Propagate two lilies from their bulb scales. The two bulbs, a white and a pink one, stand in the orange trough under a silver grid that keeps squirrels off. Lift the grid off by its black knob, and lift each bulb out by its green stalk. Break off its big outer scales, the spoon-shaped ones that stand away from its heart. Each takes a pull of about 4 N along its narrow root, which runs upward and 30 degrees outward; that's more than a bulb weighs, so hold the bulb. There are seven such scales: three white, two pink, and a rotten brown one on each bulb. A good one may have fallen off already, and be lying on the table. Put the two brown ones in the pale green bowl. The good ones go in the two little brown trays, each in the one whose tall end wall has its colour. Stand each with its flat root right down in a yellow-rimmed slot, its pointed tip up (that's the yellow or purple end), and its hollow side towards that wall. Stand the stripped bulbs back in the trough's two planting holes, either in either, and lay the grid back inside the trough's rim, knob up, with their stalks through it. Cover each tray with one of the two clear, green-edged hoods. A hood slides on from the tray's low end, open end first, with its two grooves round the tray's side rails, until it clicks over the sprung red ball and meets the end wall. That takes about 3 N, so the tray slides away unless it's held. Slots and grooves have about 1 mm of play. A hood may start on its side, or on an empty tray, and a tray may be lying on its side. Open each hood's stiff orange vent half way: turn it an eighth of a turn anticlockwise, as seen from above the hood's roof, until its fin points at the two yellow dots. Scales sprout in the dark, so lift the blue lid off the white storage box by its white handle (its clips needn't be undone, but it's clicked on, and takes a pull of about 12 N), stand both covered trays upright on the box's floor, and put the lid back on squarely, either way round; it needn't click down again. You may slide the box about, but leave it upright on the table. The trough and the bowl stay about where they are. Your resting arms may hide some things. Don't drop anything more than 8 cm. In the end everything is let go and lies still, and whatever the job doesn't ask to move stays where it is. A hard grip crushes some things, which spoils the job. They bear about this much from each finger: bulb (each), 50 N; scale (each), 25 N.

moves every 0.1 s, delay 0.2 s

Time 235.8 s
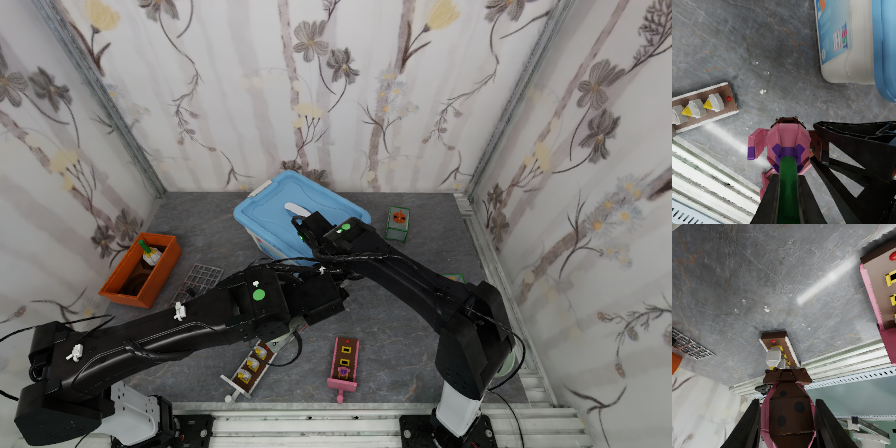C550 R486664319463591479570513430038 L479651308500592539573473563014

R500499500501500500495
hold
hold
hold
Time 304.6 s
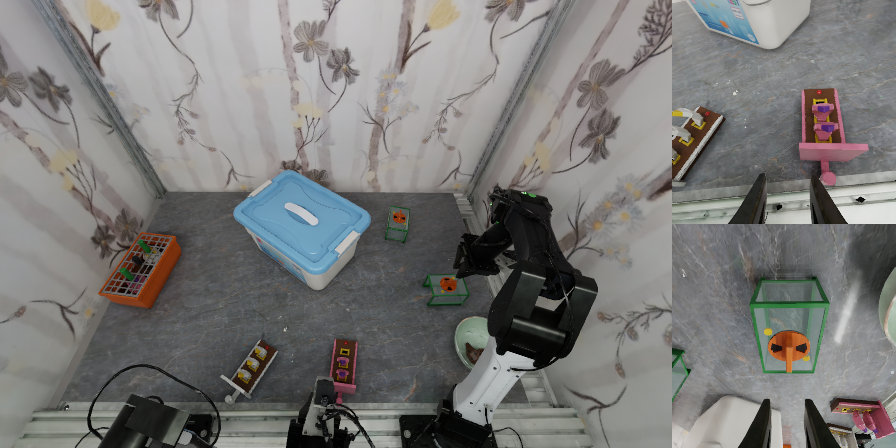C550 R580670349474597497504498400024 L493677277505559581599510487032

L519504499504502491500
L517500499504502492500
L515496499504502492500
L513493500504502493500
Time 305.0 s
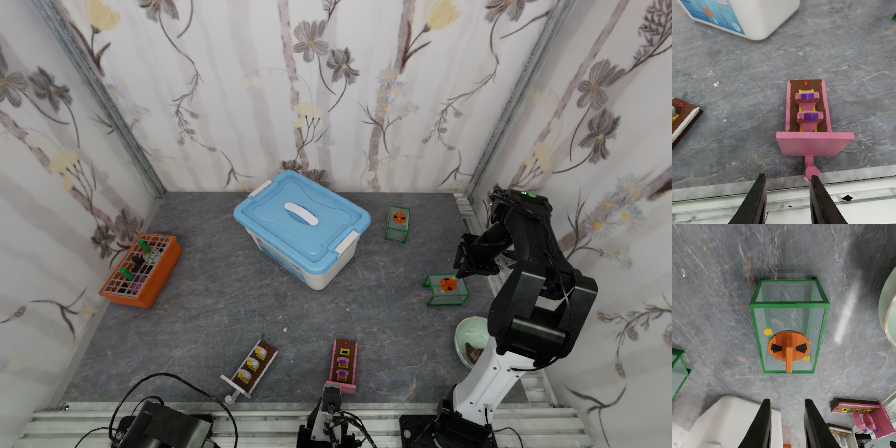C550 R580670349474597497504498400024 L498684277508558581599506486032

L512492500504502494500
L511491500504502494500
L511491500503502494500
L510491500503502494500
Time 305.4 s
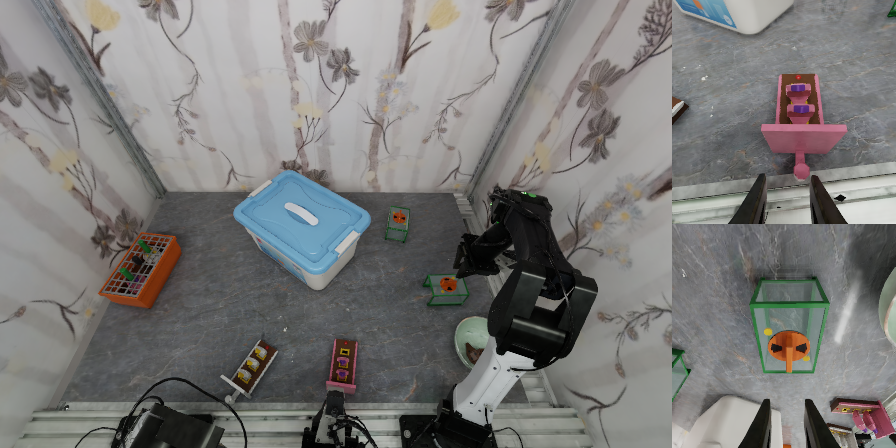C550 R580670349474597497504498400024 L499687276510557581599504485032

L509490500503502495500
L507488501504501496500
L507486501504501497500
L506484501504501496500
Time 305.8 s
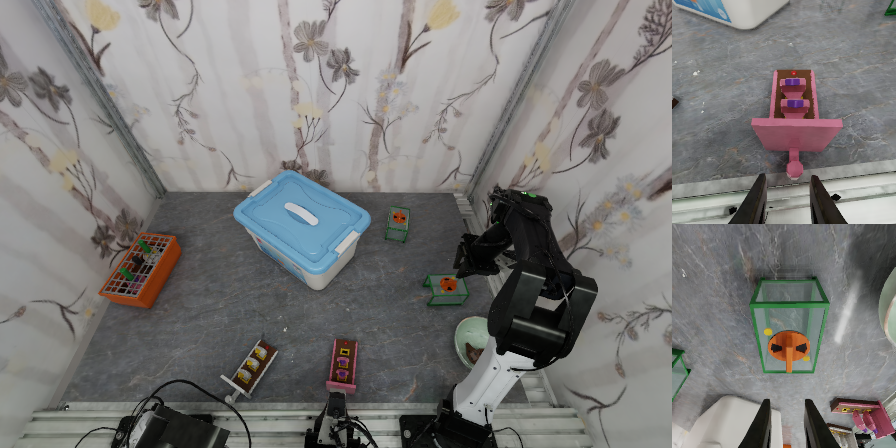C550 R580670349474597497504498400024 L501689276511557581599502485032

L507482501503502496500
L507481501503502495500
L507481501503501495500
L506482500503501496500
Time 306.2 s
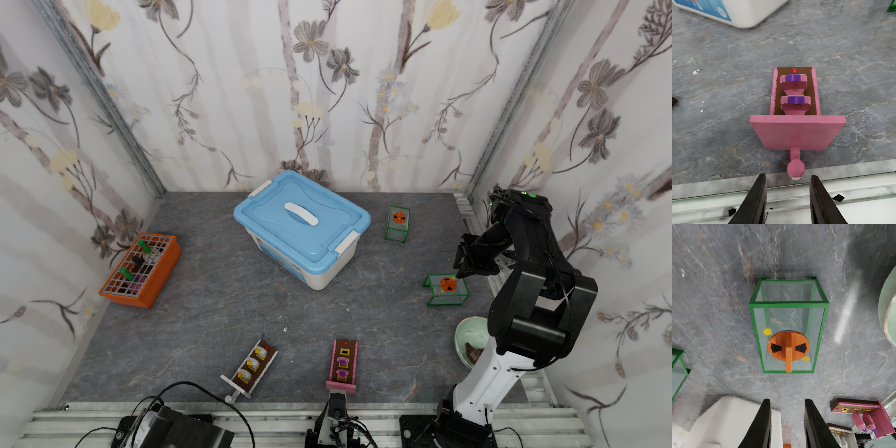C550 R580670349474597497504498400024 L501690276510557582599503485032

L506484500502501496500
L503487500501501497500
L500490501
L500493501
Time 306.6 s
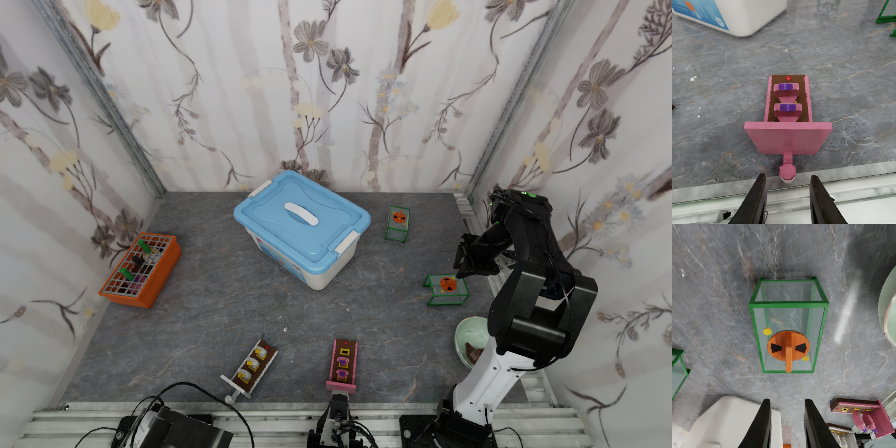C550 R579670349474597497504498400024 L502687276513554583599501484032

L499497501
L498502500
L498503500
L499503500
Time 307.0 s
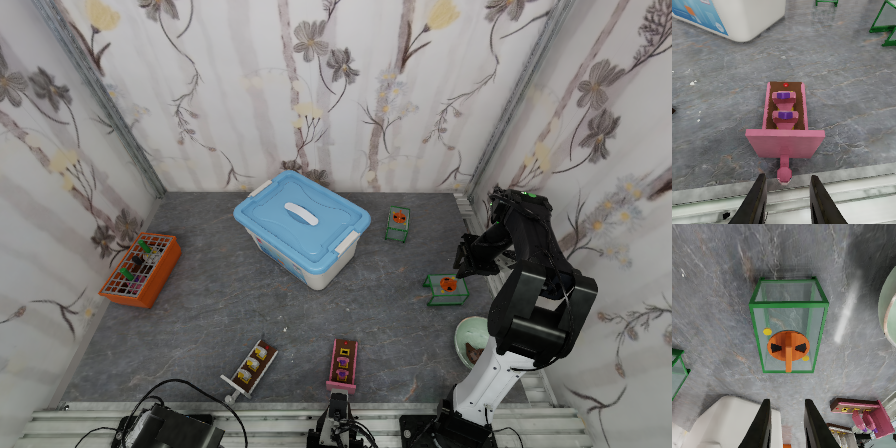C550 R579670349474597497504498400024 L503685276514554583599499484032

L499502500
L499502500
L499502500
L499502500
L499502500
L499502500
R499511500 L499511503499499501500
R497520500499500499500 L499519506
R497524500 L500522507
R499522503 L501524507498499501500
R500519506502500497500 L503524506
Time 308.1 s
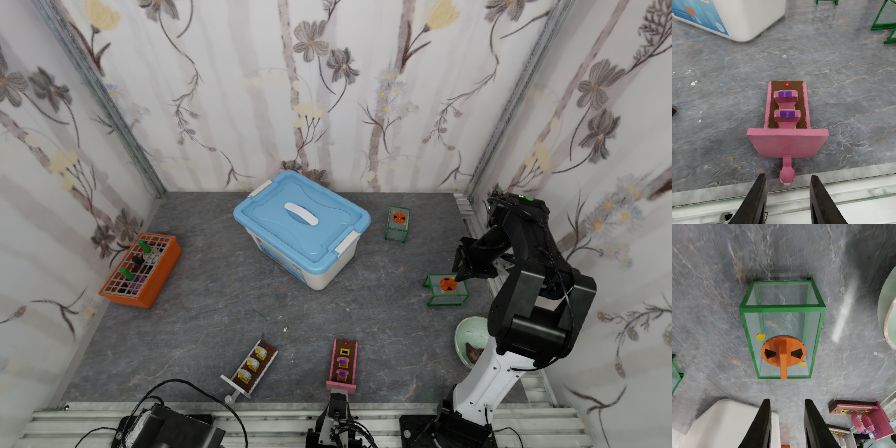C550 R579673348473596495504496400024 L502686277514554583599500483032

R500517506502500497500 L502524505
R500515505502500497500 L502524504497499501500
R500513505 L501522504497499501500
R500513504 L501521503497499501500
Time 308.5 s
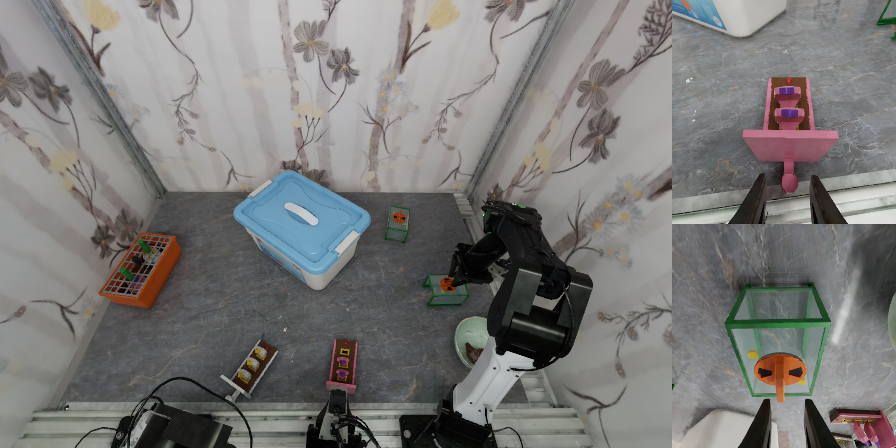C550 R578678347474596495504496400024 L502689279514554583599500483032

R500510504 L501519502
R500510504 L501520502
R500510504 L501521503
R500509503500500499492 L500519503498499501493
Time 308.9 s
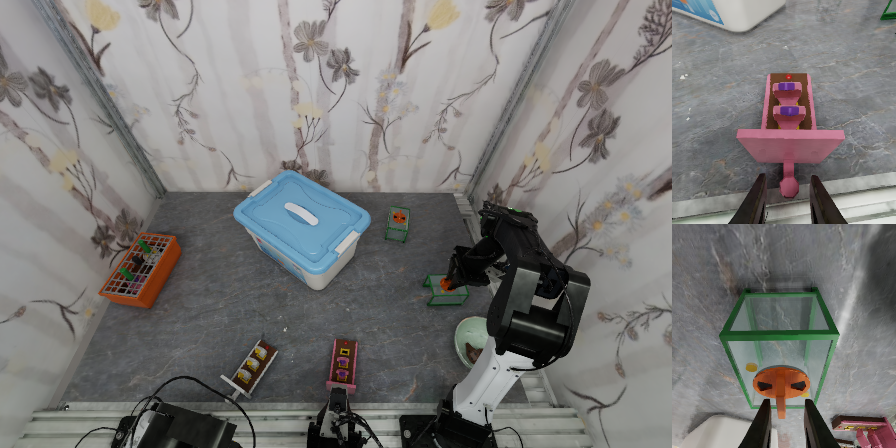C550 R578681348475597496504497400024 L502692279514555583599500483032

R500508502500500499492 L500517503498499501493
R499507502 L500515501
R499507502 L500514501
R499506501 L499514501
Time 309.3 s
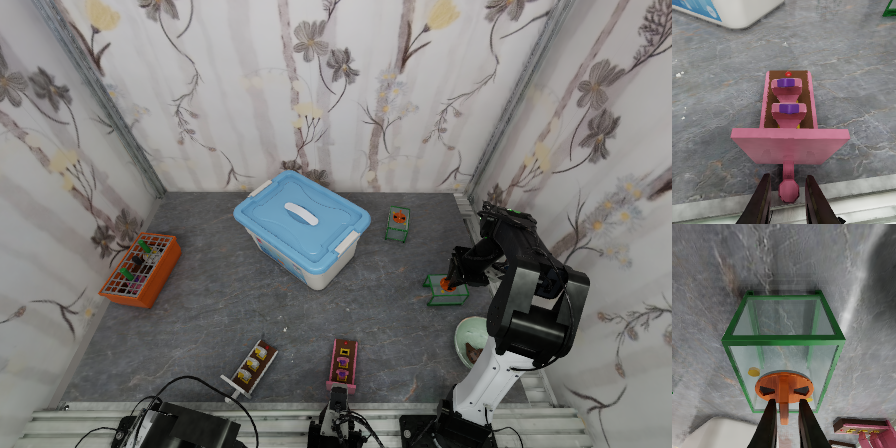C550 R578682348475597497504498400016 L503693280514555582599500483025

R499506501 L499513501
R500505501499500499493 L499512501498499501493
R500504501499500499493 L500507500499499500493
R501503501 L500503500
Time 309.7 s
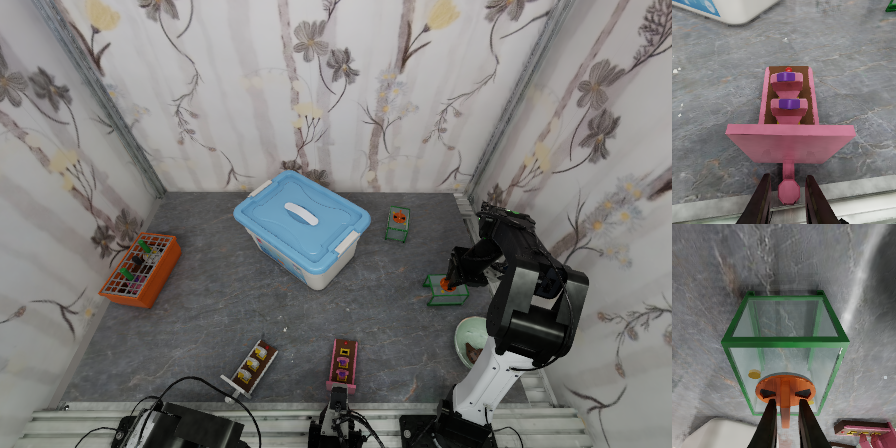C550 R578683348475597497504498400014 L502695280513556582599501484024

hold
hold
hold
R500499500500500500490 L500499500500500500481
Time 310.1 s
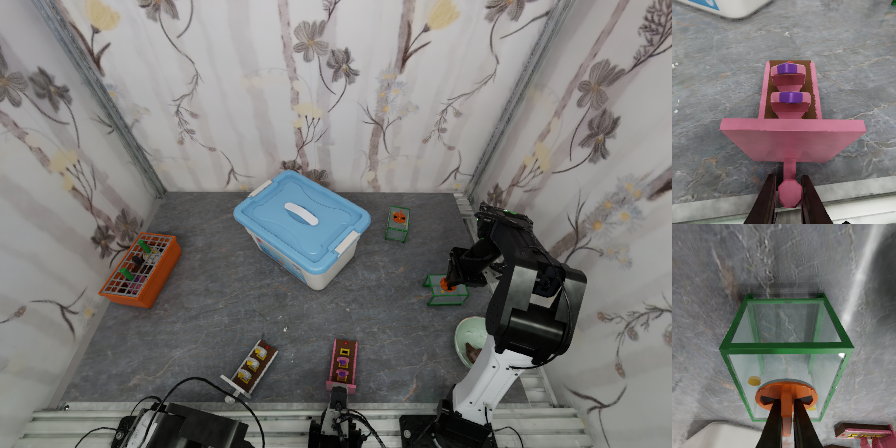C550 R578684348476597496504497400009 L502697280513556582599501484019

R500499500500500500490 L500499500500500500481
R500499500500500500495 L500499500500500500487
R500499500500500500495 L500499500500500500487
R500499500500500500495 L500499500500500500487
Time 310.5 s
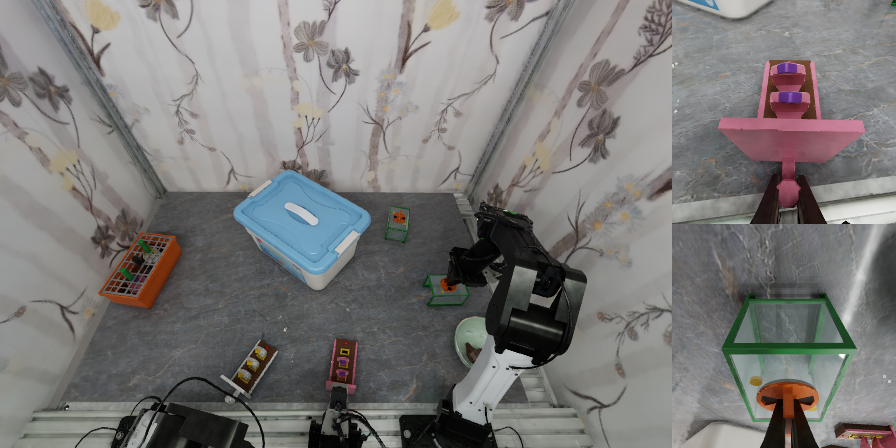C550 R578684348476597496504497400006 L502697280513556582599501484014

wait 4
R500482500503500500494 L501475500499500498490
R500464501505500499494 L502450500499500495490
R495461498504495499494 L504439506499504496490
R490461497504490500494 L508431513501509495490
R482476491503483501494 L511449523503515496490
R477491488501478502495 L512472530504519499490
R474500486501477503495 L515489532505522500490
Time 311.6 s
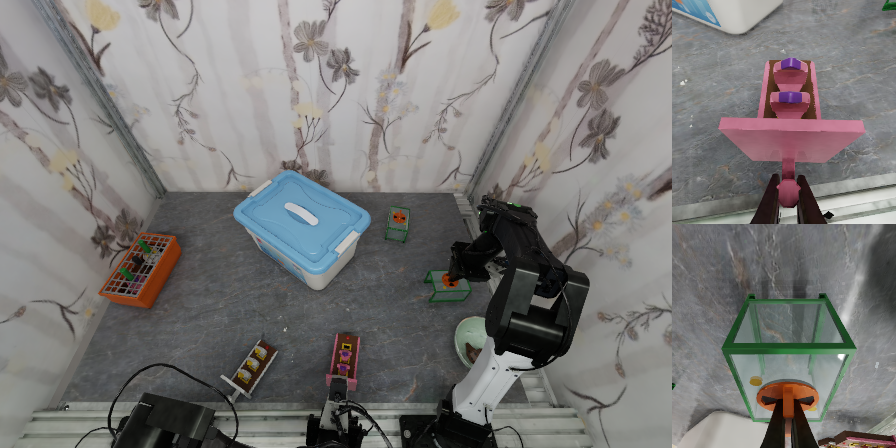C550 R577678349476597495508497400006 L503685282517559579598498481014

R474506484501477503495 L524491530504525497490
R475508484502483503495 L531483527504526493490
R476508488504489502494 L538475525504527489490
R484502495505493502494 L541470525504527487490
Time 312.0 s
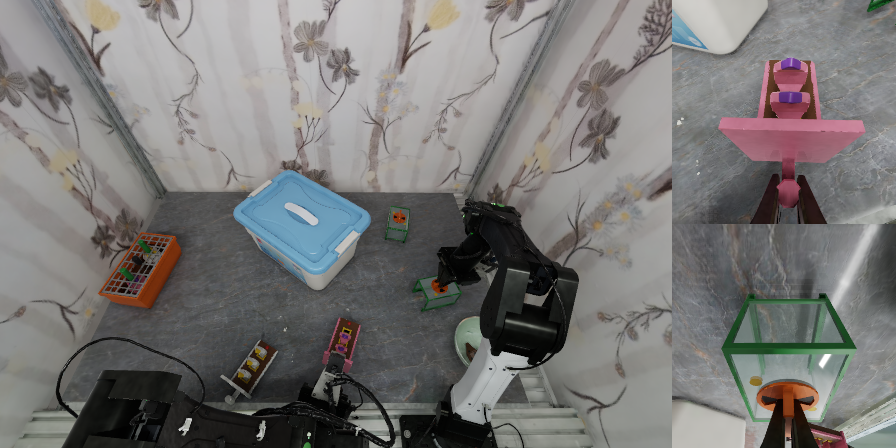C550 R569681344475596486528494404006 L499687293524562575593508464014

R491497501505496501494 L540469526504528486490
R495496503504498502494 L538469526504528486490
R496496502504498502494 L538469526504528486490
R496496501503498502494 L540465525504528485490
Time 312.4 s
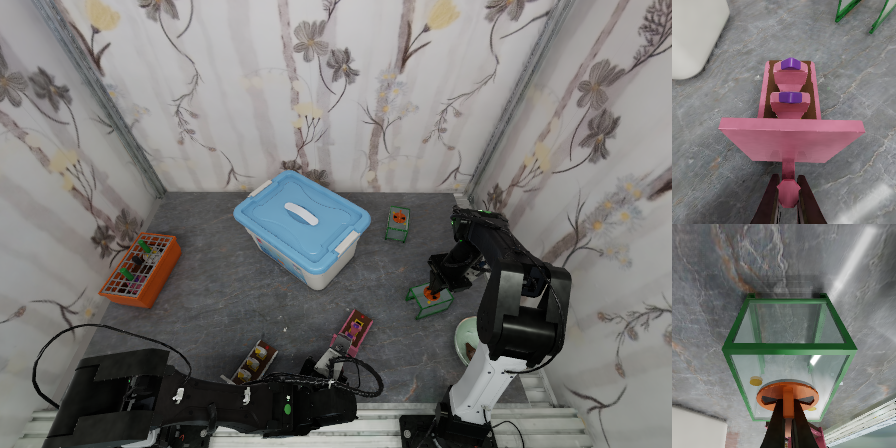C550 R566683341477596485534493406006 L502690303539565565582508444014

R496496500503498502494 L541462524504529484490
R496496500503498502494 L540462524505529483490
R496496500503498502494 L539464524505530484490
R496496500503499502494 L538466524506530484490
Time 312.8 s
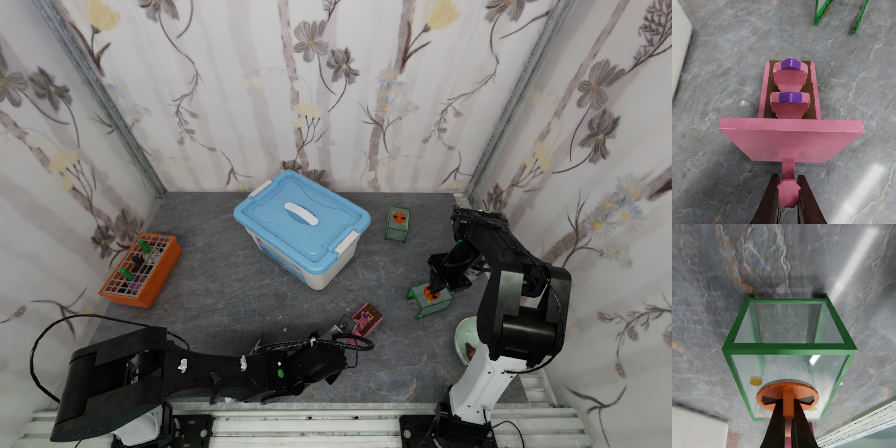C550 R566683342477596485534494406006 L505691313552567552568504427014

R496496500503499502494 L539467524506530485490
R497496500 L539476519507526484490
R498496501 L536485513508522485490
R500497501 L531486506508517485490
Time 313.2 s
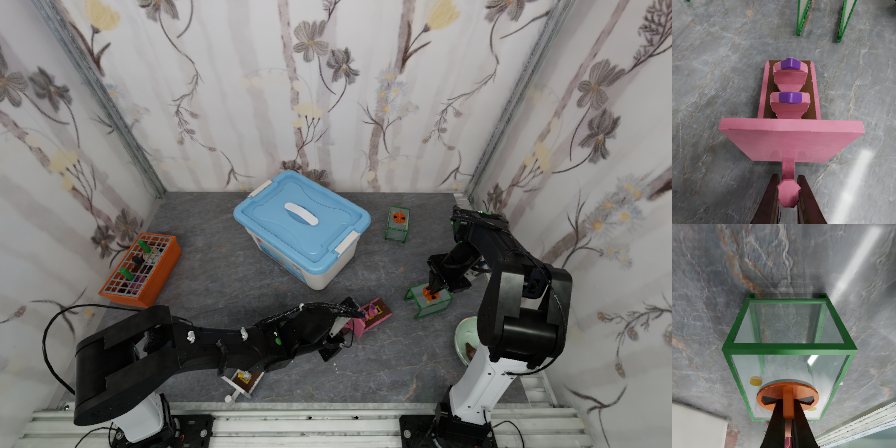C550 R565683341475596486535496406006 L508692322564567538551499414014

R501498501 L526490500506512487490
L521493498505509489490
L518496498504507491490
L515497498504506492490
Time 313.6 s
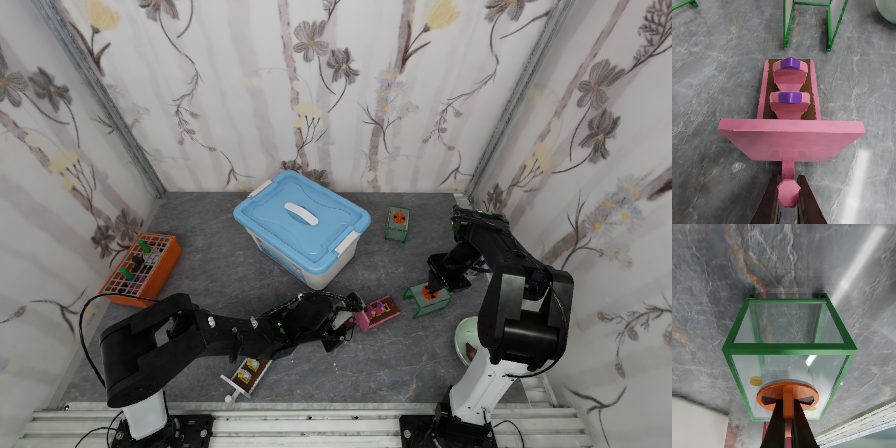C550 R564683342475596488535497407006 L512694326571563532542499409014

L512497497503505493490
L510499497502505494490
L509501496502504495490
L508503496502504495490
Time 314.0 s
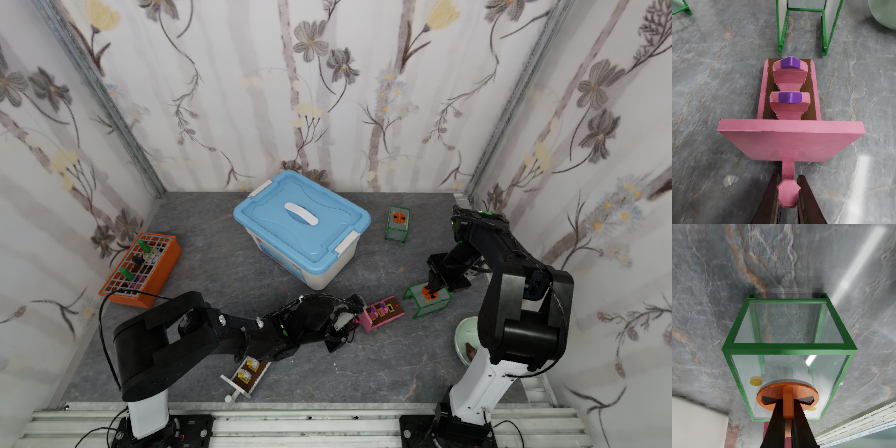C550 R564683342475596488535497407006 L515696327574560532540499408014

L507504496502504496490
L505505496501504497490
L504504495501504498490
L504504495501503498490
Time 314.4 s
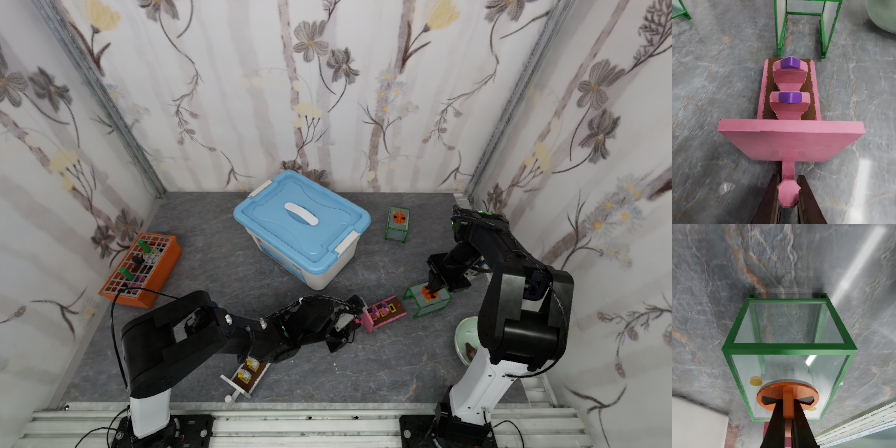C550 R564683342475596488535497407006 L516697327575557532539500408014

L503504495501503498490
L503504495500503498490
L503504495500503499490
L503504495500503499490
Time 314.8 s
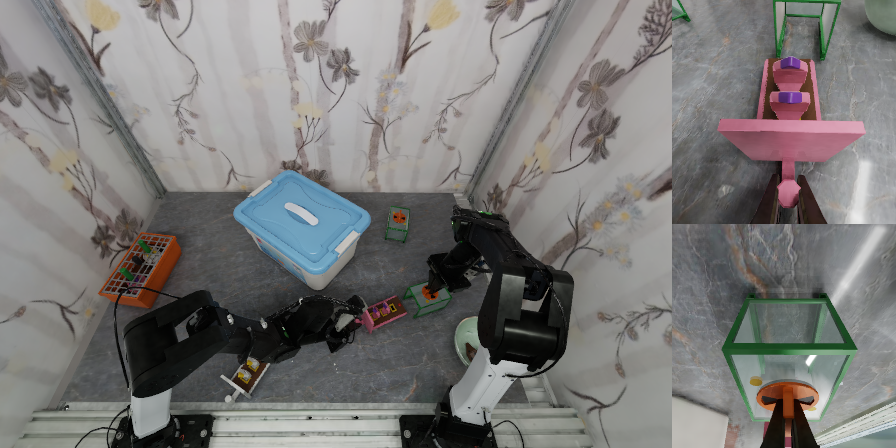C550 R564683342475596488535497407006 L516697327576557532539500408014

L502503495
L501503495
L501503495
L501503496
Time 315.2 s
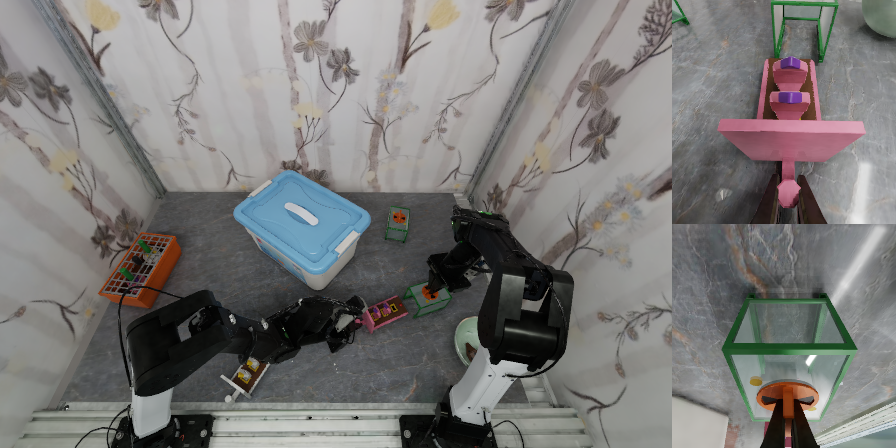C550 R564683342475596488535497407006 L517697327577555532538500408014

L500503496
L500503496
L500503496
L499503497
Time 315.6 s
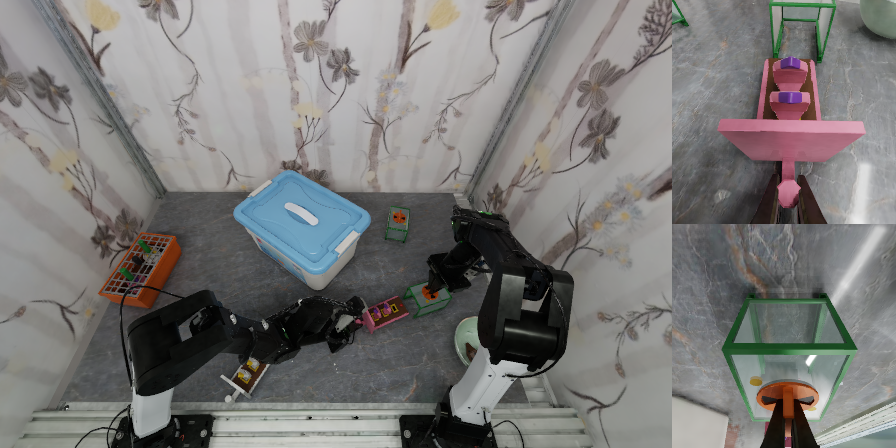C550 R564683342475596488535497407006 L517697327578555531537500407014

L499503497
L499503497
L499503498
L499503498
L499503498
L499503498
L499503498
L499503498
L499502498
L499502498
L499502498
R495497502501498500494 L499502498
R490493505502496500494 L499502498
R490494504502496500494 L499502498
R490496501501496500494 L499502499
R495499498
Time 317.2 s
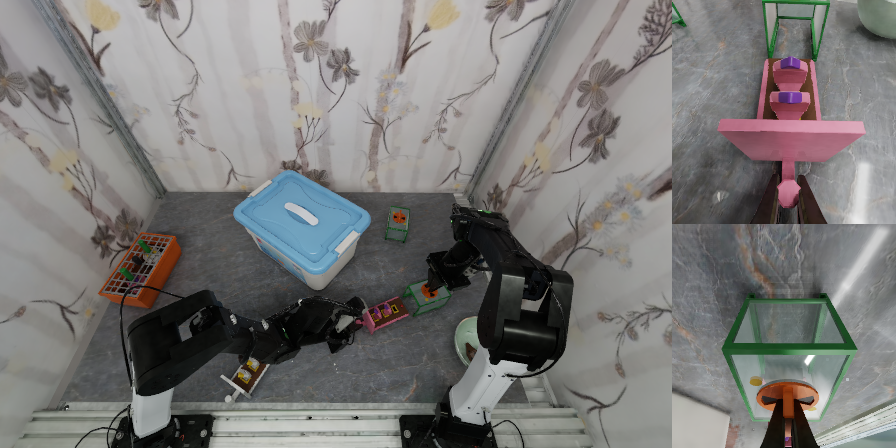C550 R563681343475596489538499407006 L517697326578555531537500407014

R497501497
R498501497
R497501497
R497501497
R498501497
R499501498
R499501498
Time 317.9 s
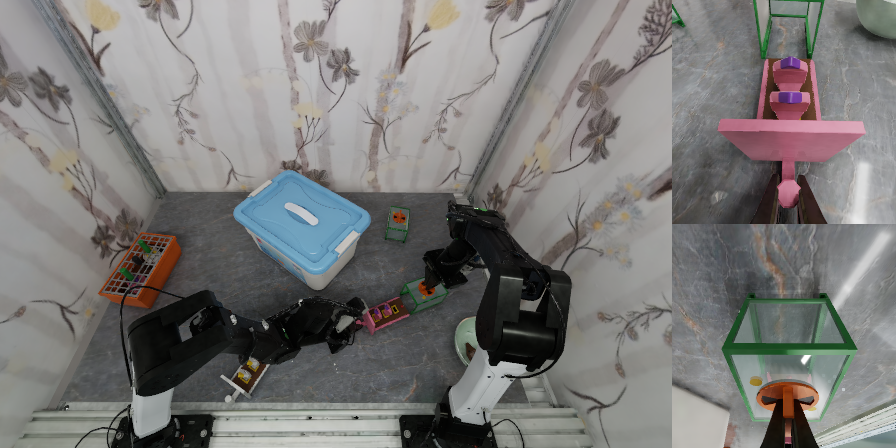C550 R562681344476596489539500408006 L517697326578555531537500407014

R499501498
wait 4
R500502498
R500503496498500500494
R500503497
R500503498
